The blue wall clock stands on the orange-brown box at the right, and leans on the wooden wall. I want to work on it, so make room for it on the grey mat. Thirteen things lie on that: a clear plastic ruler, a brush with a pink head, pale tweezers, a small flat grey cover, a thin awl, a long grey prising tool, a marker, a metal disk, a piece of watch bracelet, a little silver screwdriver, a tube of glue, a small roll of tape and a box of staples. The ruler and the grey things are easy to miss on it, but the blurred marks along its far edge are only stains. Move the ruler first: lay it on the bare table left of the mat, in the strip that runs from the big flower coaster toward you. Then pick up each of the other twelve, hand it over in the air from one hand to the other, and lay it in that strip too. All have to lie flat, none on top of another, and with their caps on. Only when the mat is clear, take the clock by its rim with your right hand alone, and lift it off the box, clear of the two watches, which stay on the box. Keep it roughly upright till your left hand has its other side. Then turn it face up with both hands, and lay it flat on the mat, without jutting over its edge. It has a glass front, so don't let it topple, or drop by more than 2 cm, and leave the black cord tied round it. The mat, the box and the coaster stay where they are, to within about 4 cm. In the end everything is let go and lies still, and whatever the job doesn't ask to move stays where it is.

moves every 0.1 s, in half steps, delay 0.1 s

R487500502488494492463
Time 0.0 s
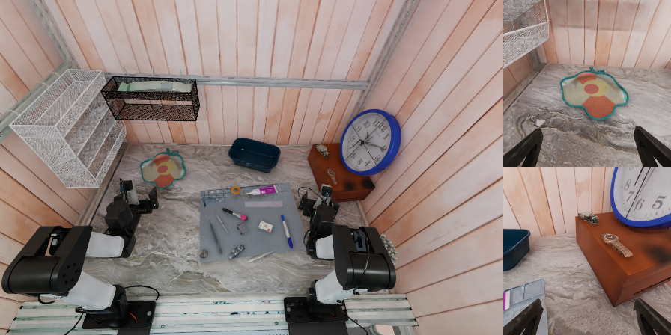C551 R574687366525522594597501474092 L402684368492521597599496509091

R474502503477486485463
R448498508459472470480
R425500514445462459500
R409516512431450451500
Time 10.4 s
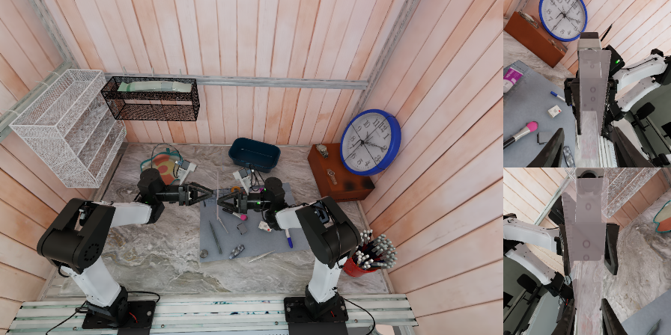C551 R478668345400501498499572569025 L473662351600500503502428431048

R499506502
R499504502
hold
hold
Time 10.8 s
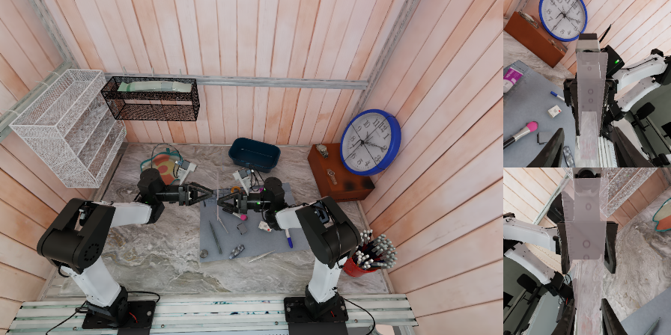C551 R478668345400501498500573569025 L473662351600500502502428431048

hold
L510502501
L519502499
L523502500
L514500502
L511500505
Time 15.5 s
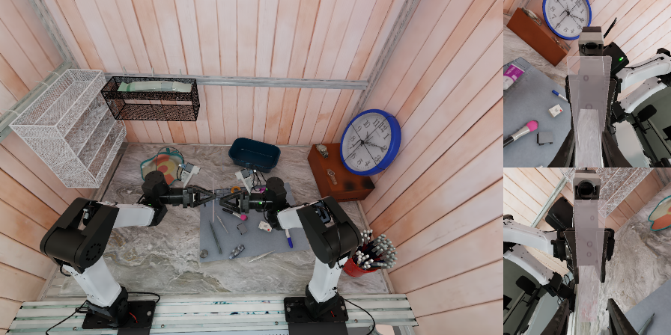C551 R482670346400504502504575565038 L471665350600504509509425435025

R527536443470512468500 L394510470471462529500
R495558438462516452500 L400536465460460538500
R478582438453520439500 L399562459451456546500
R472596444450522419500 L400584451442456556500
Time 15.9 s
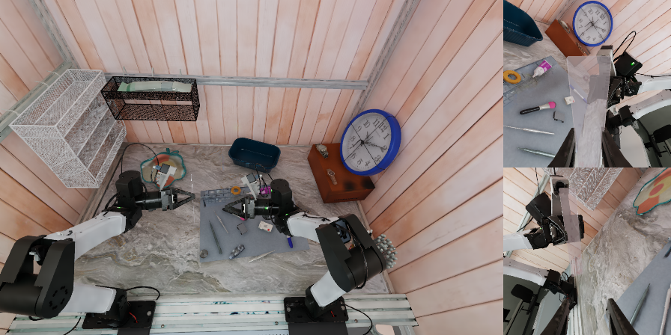C551 R483673338403521507522581554038 L454664346594520529533423446025

R475594455454526408500 L401586445441456566500
R483594464463522398500 L405584440440458579500
R495602461469520391500 L406584436440462587500
R509622463473514382500 L408592430440468595500
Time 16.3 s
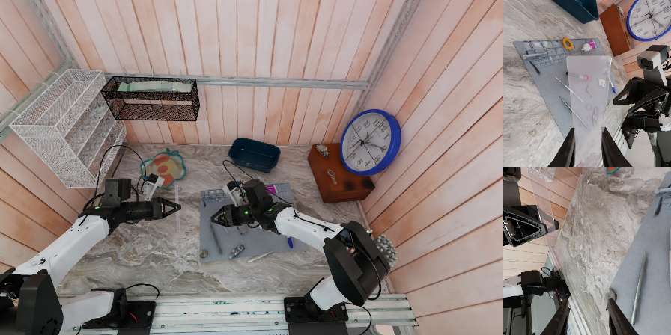C551 R473680333420559507557572539038 L441675341573557538567430477025

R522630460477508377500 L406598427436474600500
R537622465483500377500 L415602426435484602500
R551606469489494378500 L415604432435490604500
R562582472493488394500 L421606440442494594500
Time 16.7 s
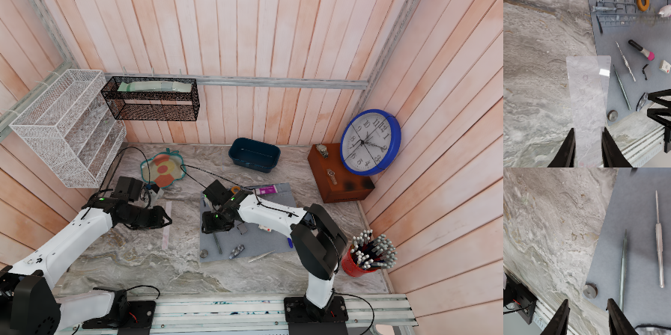C551 R467697330462592501587535535038 L432691333534592519594466497025

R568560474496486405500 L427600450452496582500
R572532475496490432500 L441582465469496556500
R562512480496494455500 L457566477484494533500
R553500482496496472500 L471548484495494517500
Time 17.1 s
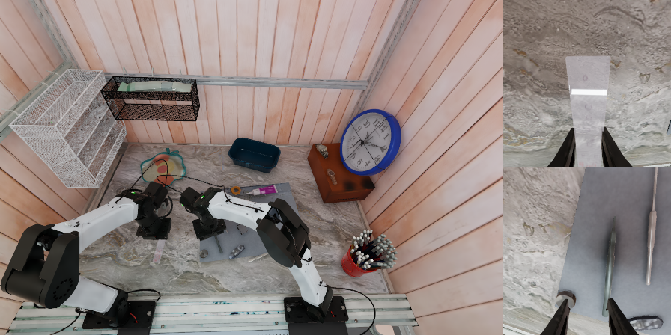C551 R470704329493600501591506540038 L425707327504600500600496499025

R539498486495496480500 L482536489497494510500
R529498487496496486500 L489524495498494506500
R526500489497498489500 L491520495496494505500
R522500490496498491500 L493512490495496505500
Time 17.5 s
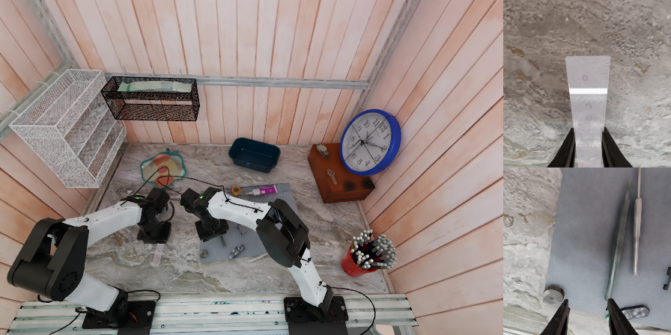C551 R474704328499600500591501541038 L424712328501600501600499499025

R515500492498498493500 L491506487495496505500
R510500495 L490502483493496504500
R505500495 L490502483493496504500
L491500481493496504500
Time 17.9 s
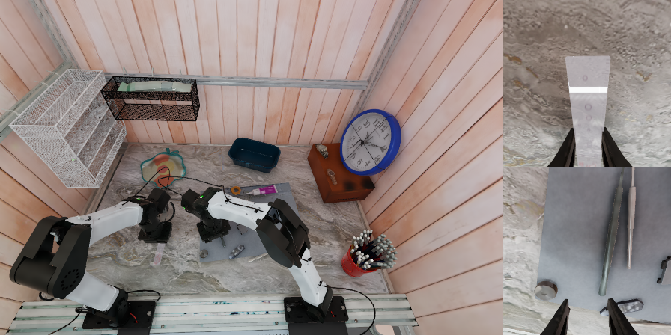C551 R475704328502600499591499542038 L424713328501600502600499499025

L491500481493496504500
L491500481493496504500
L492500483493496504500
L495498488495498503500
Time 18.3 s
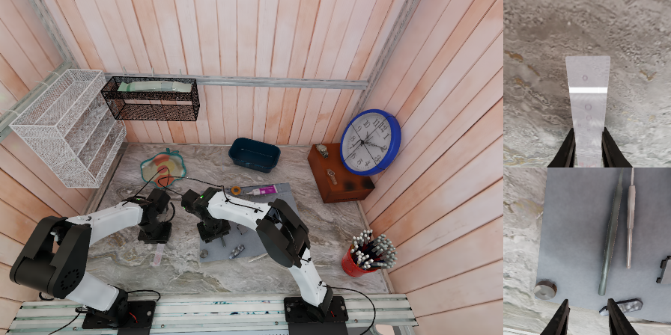C551 R476704327502600499591499542038 L423713327500600500600500501025

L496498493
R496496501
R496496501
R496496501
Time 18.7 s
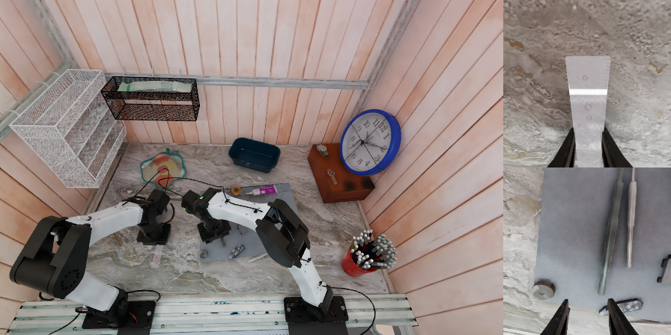C551 R476704327502600498591498542038 L423713326499600499600501501025

R495496503
R497496503
R507504521499504502495 L501498502500500500514
R516510538499508502495 L501496502500500500511
R519530543499510502490 L501496502500500500506
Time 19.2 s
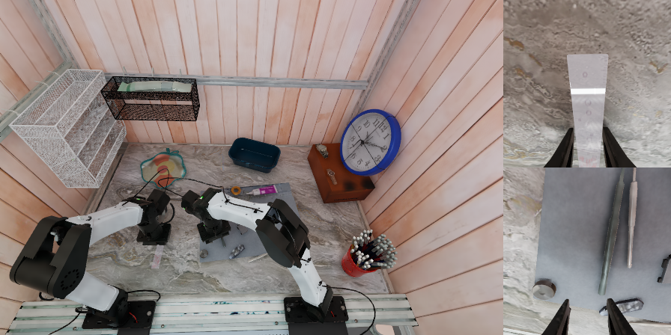C551 R476704328502600499591499542033 L423713326499600498600501501036

R520550541499512502493 L501494502
R514556525498508499500 L501486504
R507554512 L503480505
R502546509 L502460507
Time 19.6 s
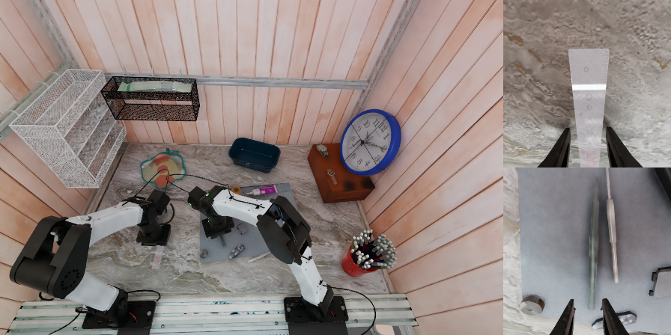C551 R478709332500600500593500538027 L423712325499600497600501501036

R503540505 L503446511
R507536504 L503444511
R507532504 L502450507
R508532502 L500460500
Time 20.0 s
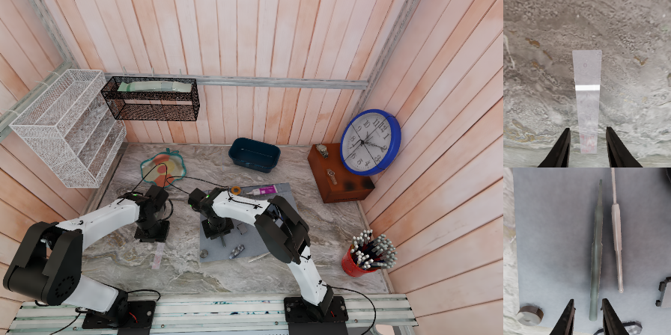C551 R477710333499600500593500538027 L423705326499600499600501501036

R508530502 L500466500
R510530503495502496500 L501468502
R510530501495502496500 L501470504
R510530501495502496500 L503470505
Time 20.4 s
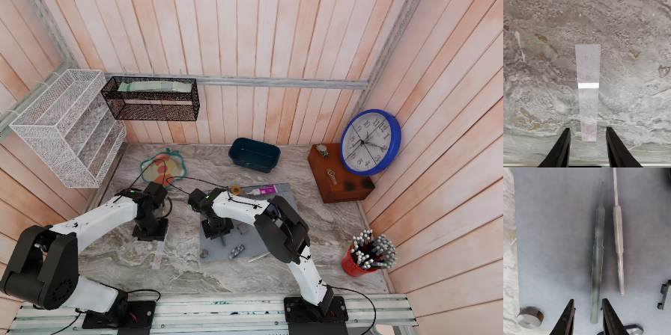C551 R477711333499600501593501538027 L423702326499600497600501501036

R510528501495502496500 L502470507
R510526503495502496500 L502472507
R510524501495502496500 L502478507
R506516500 L502484507
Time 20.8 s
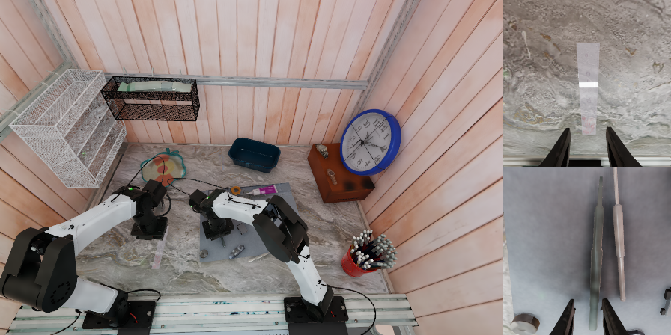C551 R478714333501600499593500537027 L423699325499600497600501501036

R502506499 L502488507
R502506499 L504488509
R502506499 L503488511
R501506498 L503488511505500497500
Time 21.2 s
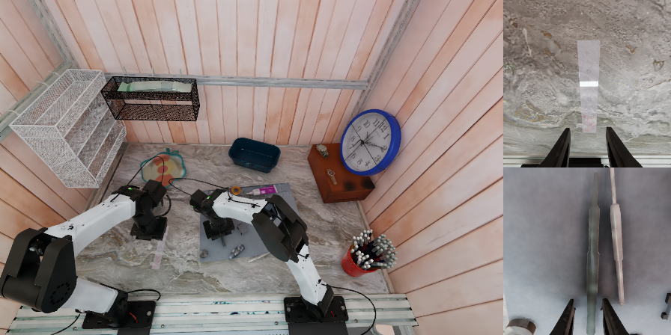C551 R478714333500600499593500537027 L423699325499600497600501501036

R501506498 L504490509
R502504499 L503494505
R502504499 L501498502
R501504498
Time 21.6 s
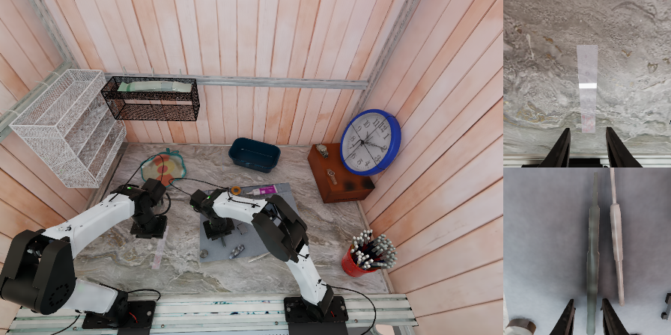C551 R478714333500600499593500537027 L423698326499600499600501501036

R501504498
R501504498
R502504499
R502504499501500498479 L502500501500500500495
R501504498501500498479 L502500501500500500495
R502504499499500498491
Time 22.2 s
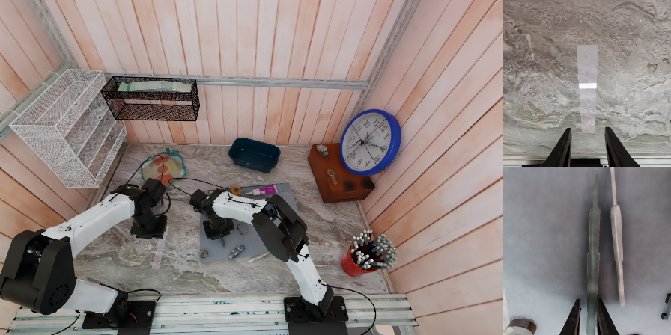C551 R478714333500600499593501537009 L423698326499600499600501501031

R503504497
R505504497
R505504497
R505478497 L503484505511492484500
R505452497 L508468509520484468500
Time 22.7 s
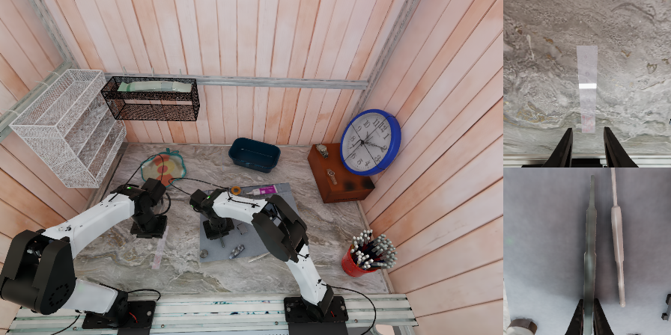C551 R478714333500600499593500537009 L423696327502600501600498502031

R504424499500510515500 L524438524532476440500
R504400501501520534500 L540422534537472421500
R497376510504532568500 L567420550536478404500
R486354521509542594500 L589422561534486395500
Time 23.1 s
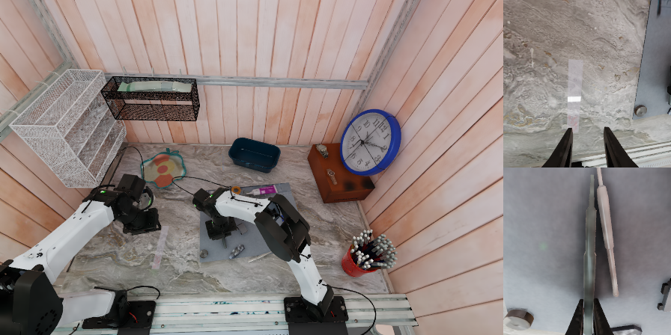C551 R482710331495600494595507530009 L425685331530593521593467513031

R470344531511542613500 L608426566532500388500
R455344539513538622500 L618422569533508385500
R448348543513528629500 L624418569532520388500
R449344546515518631500 L626418569533530393500
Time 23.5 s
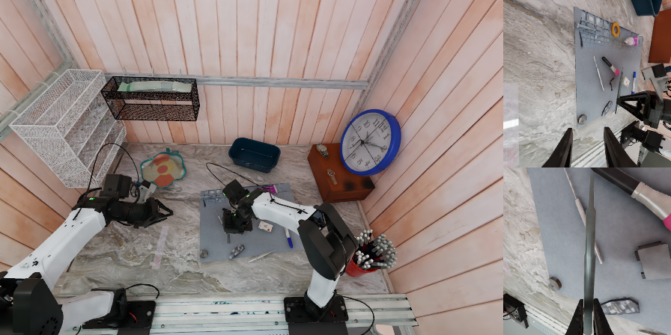C551 R486698333450586501586550506009 L440676340570563534564424509031

R451332548520506633500 L632424563531538407500
R454318551528494635500 L636426549531544420500
R452308551538480629500 L630430533532548430500
R456302546546470621500 L620434524534550439500
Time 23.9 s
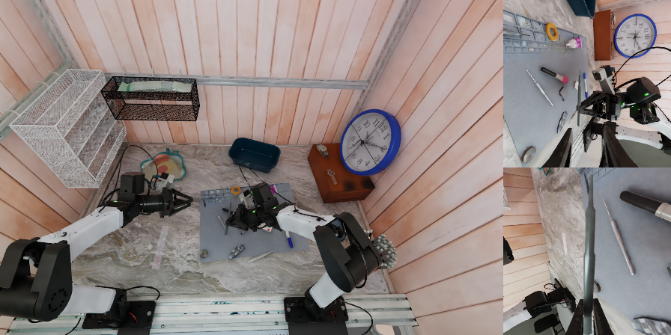C551 R484689339413548509548587497009 L459670350593528526530405495031

R453326532551466600500 L597450509531548449500
R456352515551464583500 L578458497531548457500
R471376500546472559500 L548456493530534469500
R484388491540480541500 L521450491529522479500
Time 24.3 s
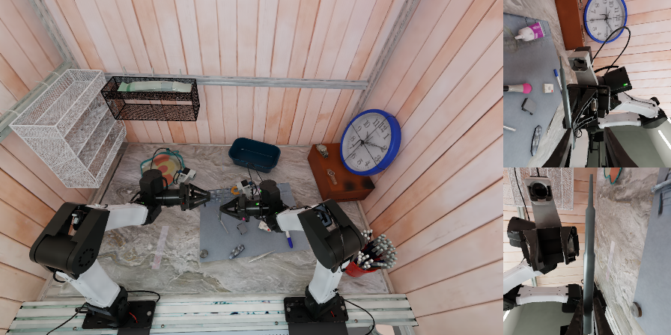C551 R478680345401513503514599507009 L472670353599507508508401487031

R493392490535488529500 L508456488527512487500
R496408493531492521500 L505472489519508493500
R497422495527494516500 L503486490514506496500
R497430495523496513500 L504490493509506496500
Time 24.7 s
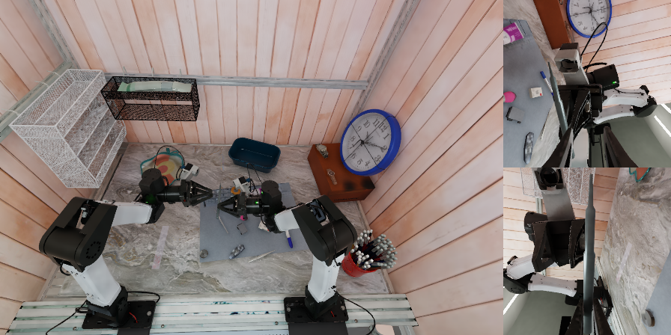C551 R477674344400506499505599515009 L472665352600502505503402479031

R499436498521496512500 L504492495509504496500
R498446499518498509500 L503496497507502498500
R498466501510500507500
R498490501 L500506500
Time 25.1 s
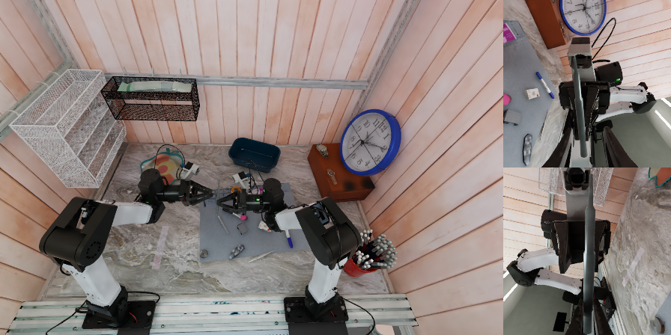C551 R477666344400500498500597524009 L473663351600500503501403475031

L499508502
R499506502 L499508502
R501508504 L500506500
R501508502
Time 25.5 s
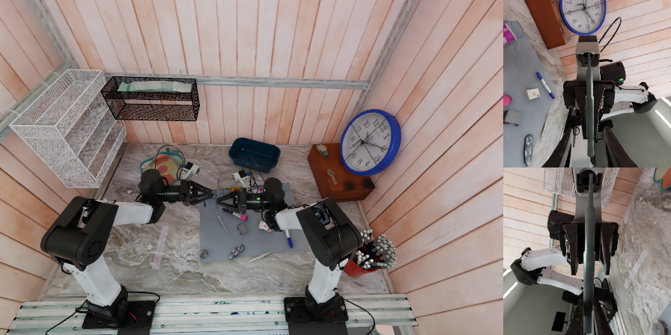C551 R477666344400500498499597524009 L473664352600500503501403476031

R499508502
R500508500
R500508500
R499508502
R500508500
R499506502
R501506502 L510502501
R500506500 L519500499
R500506500 L523500500
R500506500 L515500504
R500506500 L512500510
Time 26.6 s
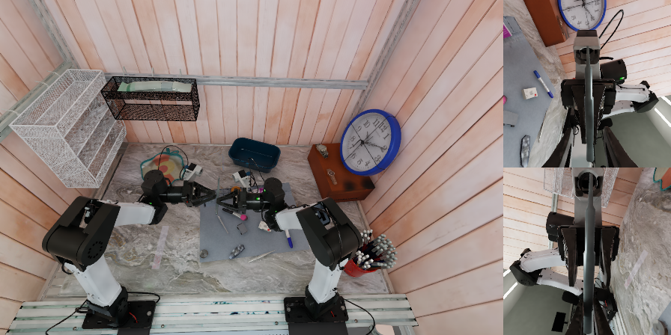C551 R477666344400500498499597524009 L476664350600500501501403476031

R500506500 L514498510
R500506500 L518498509
R500506500 L518496509
R500504500 L515494513
